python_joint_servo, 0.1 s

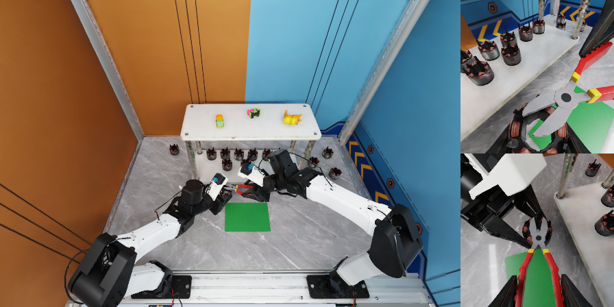R joints 36 88 68 -27 -29 -27, 283 7 189, 19 74 -65, 97 -25 -1, 46. L joints -28 72 29 16 18 9, 298 86 139, 61 -67 -43, -74 -67 0, 50. Camera -133 65 874, 66 0 -76, 0 -100 0
right.servo_j([0.627, 1.533, 1.183, -0.468, -0.513, -0.475])
right.gripper.move(0.046)
left.servo_j([-0.491, 1.252, 0.498, 0.279, 0.306, 0.153])
left.gripper.move(0.050)

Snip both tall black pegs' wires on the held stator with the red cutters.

right.servo_j([0.677, 1.582, 1.226, -0.442, -0.468, -0.430])
right.gripper.move(0.045)
left.servo_j([-0.492, 1.252, 0.501, 0.271, 0.305, 0.155])
left.gripper.move(0.008)
